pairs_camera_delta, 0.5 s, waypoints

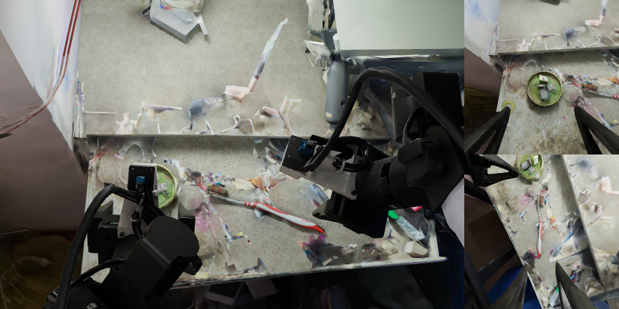R 122 59 621, -45 21 87, 31 -88 37, 39. L -122 79 663, -6 -46 88, 99 6 10, 91. Camera 718, 9 -34 -93

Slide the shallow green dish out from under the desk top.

R: position x=+0 y=+1 z=+0 rotation rx=+0.0 ry=+0.7 rz=-0.3 grip=+1 | L: position x=+6 y=+5 z=-52 rotation rx=+1.0 ry=+0.7 rz=-1.0 grip=+1
